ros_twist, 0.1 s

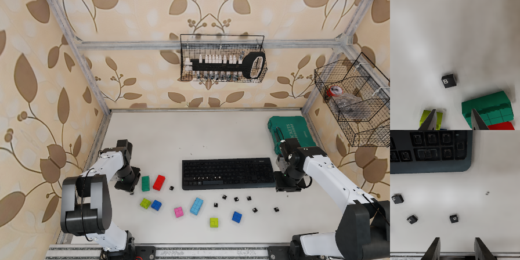R 220 -284 103, -1 1 -100, -1 -100 -1, 36. L 253 327 51, -3 -1 -100, 97 -25 -3, 36. Camera -123 52 905, 63 1 -78, 0 -100 -1

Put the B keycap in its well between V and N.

right_twist: {linear: {x: 0.000, y: 0.000, z: 0.000}, angular: {x: 0.00, y: 0.00, z: 0.00}}
right_gripper: {position: 0.036}
left_twist: {linear: {x: -0.002, y: 0.021, z: -0.021}, angular: {x: -0.02, y: 0.01, z: 0.31}}
left_gripper: {position: 0.036}
